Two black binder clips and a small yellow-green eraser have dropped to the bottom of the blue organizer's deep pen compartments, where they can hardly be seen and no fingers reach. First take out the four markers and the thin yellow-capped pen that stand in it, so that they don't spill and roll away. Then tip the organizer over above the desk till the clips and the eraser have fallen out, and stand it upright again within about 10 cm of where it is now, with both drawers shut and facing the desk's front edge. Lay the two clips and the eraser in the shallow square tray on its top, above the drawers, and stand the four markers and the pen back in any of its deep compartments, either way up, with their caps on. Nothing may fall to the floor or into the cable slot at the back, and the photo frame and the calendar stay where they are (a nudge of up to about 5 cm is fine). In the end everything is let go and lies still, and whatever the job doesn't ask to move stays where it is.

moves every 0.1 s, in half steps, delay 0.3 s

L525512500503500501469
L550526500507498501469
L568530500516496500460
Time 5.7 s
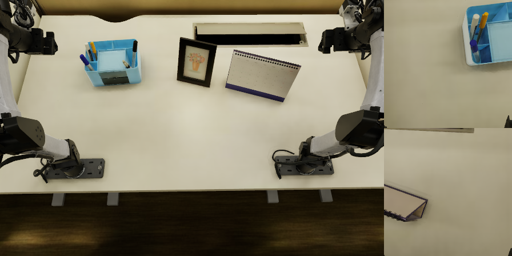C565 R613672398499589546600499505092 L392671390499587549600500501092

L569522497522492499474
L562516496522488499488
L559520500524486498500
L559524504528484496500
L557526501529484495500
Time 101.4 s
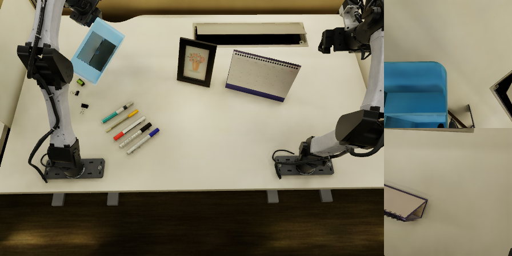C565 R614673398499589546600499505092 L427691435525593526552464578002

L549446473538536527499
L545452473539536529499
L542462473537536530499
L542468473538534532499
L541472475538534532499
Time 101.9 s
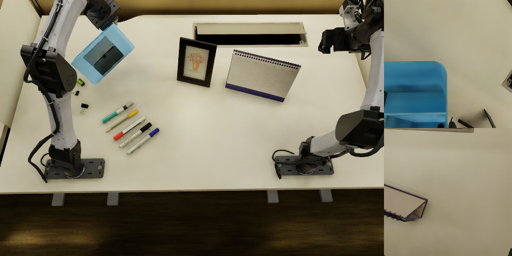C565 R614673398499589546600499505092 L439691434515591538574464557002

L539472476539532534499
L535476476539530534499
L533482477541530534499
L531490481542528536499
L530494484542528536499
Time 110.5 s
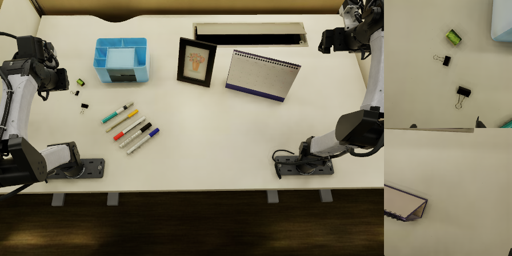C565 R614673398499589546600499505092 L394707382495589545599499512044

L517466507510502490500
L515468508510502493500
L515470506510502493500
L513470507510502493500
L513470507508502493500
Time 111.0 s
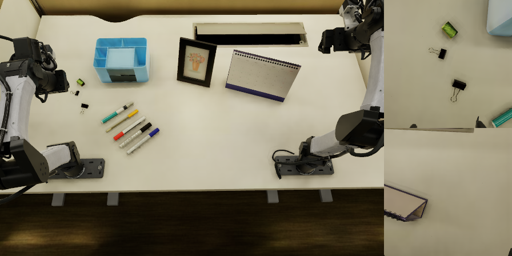C565 R614673398499589546600499505092 L395706380499590544599494514044

L513470507508502493500
L513470507508502493500
L513472507508502493500
L513472507508502493500
L513472507508504493500
L513472507508504493500
L513472507508504493500
L513472507508504493500
L517484502506512494500
L520502498503520496500
L521526489497532499500
L524546480493540499500
L528564476491546500506
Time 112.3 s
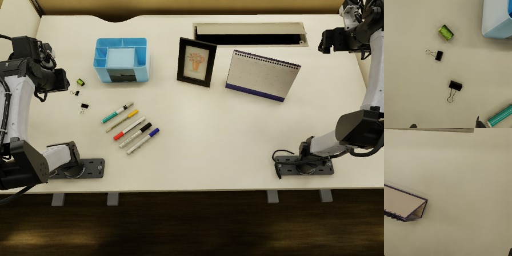C565 R614673398499589546600499505092 L396705381502589545599492512044

L527564479491546500506
L524552482493540499500
L520546491495528498500
L516544500496518497500
L513546500495512496500
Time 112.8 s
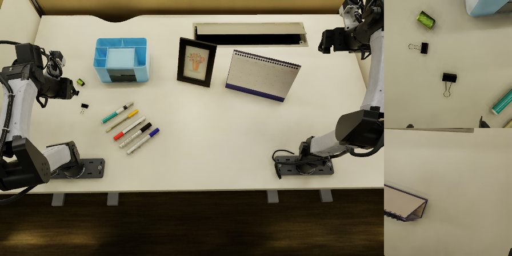C565 R614673398499589546600499505092 L399712378510591540599493491049

L514542497494510497500
L516538496494508497500
L514536497495508496500
L513538495495508496500
L515538494493508495500
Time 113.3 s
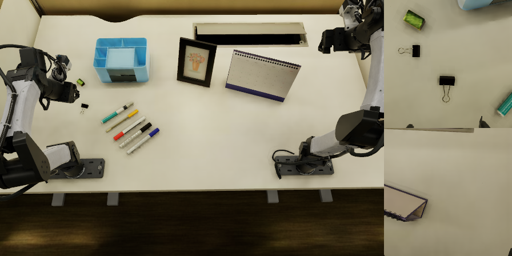C565 R614673398499589546600499505092 L400717379513591539598493483049

L517532493493506495500
L514526492494506497500
L514522492495506496500
L514520492495506496500
L514520492495506496500
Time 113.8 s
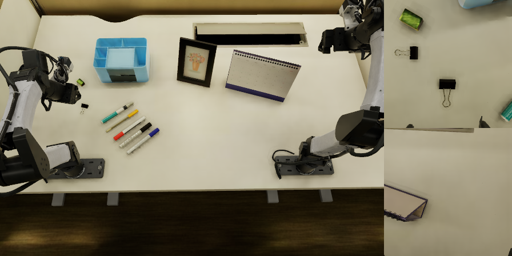C565 R614673398499589546600499505092 L400720380514591539598493482049

L513520491495506496500
L513520491495506496500
L513520491495506498500
L514520492495506498500
L511520492495504498500
L511520492495504498500
L511520492495504498500
L511520492495504498500
L512550493493504504500
L514582492490506510500
L509582488485502510500
L506582490487500509500
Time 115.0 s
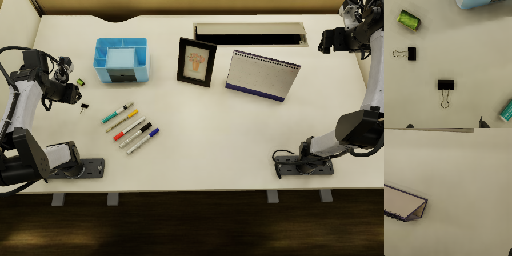C565 R614673398499589546600499505092 L401721380514591539598493481049

L507582501491500509500
L507572496490498507500
L507560492489498506500
L505548497493496504500
L504542495494498501500
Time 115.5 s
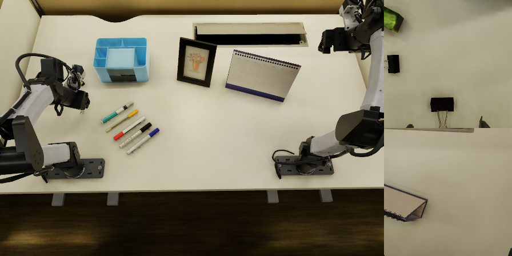C565 R614673398499589546600499505092 L403735382511592536597498477049

L503536489494498501500
L504528491
L505526493
L504522491494498501500
L502518487494498501500
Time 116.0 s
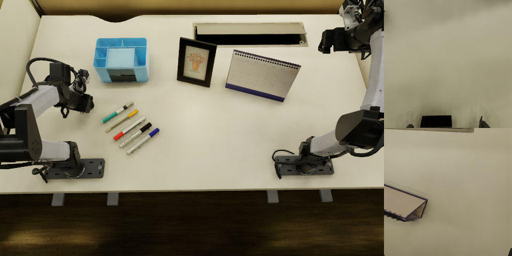C565 R614673398499589546600499505092 L404742383510593535597498477049

L501516488494498501495
L501514488496498500495
L501514488496500500494
L501512490496500502494
L501512490496500502494
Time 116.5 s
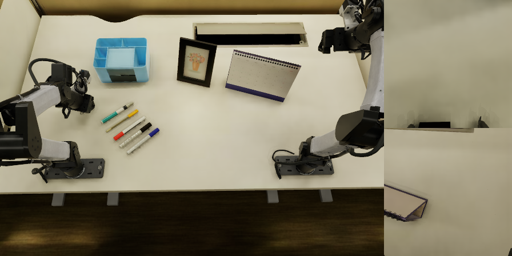C565 R614673398499589546600499505092 L405743384510593535597498477046

L499512489496498502494
L501512490496500502494
L501512490496500500494
L501512490496500500494
L501512490496500502494
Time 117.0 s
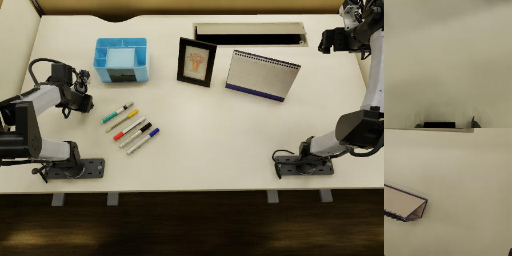C565 R614673398499589546600499505092 L405743383510593535597498477036

L500512491496498502494
L499512489496498502494
L501512490496500500494
L501512490496500500494
L501512490496500502495
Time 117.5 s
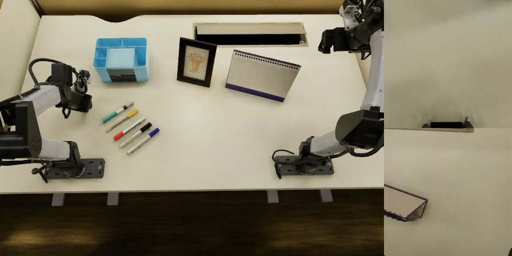C565 R614673398499589546600499505092 L405743383510593535597498477025

L501512488496500502507
L498498496498500501500
L497482504503498501500
L497460511
L496440518507498501500
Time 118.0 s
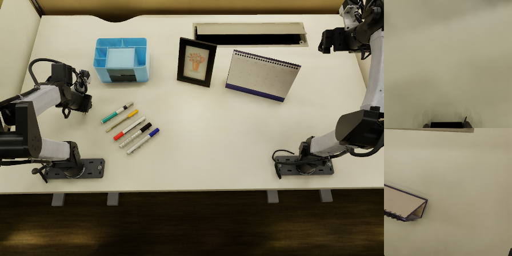C565 R614673398499589546600499505092 L405743383510593535597498478025

L498408535512498498500
L502392538511498494500
L508382544509498491500
L514378547509498488500
L514390543509498488500
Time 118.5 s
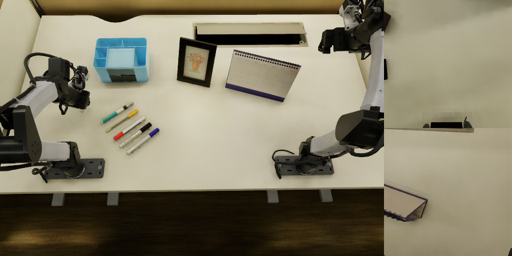C565 R614673398499589546600499505092 L405735384510594533597497478025

L515408535505498488500
L512446523501498490500
L509472516501498493500
L507490505
L506492503
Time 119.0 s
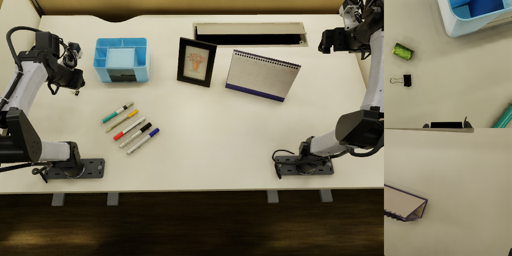C565 R614673398499589546600499505092 L406714390514592536597494478025

L506490506
L506492506
L506492506
L506490506
L506490506
L506490506
L506490506
L506490506
L505492504
L504496503
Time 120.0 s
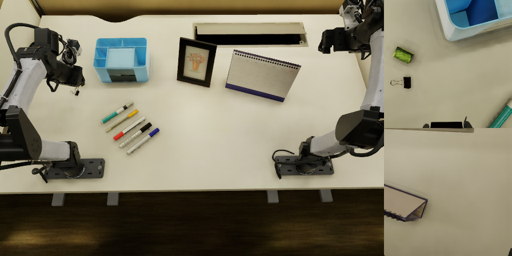C565 R614673398499589546600499505092 L406713391515592536597492479025

hold
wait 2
L519490522501500502500
L537482544502500504500
L530486538
L527486542501496506500
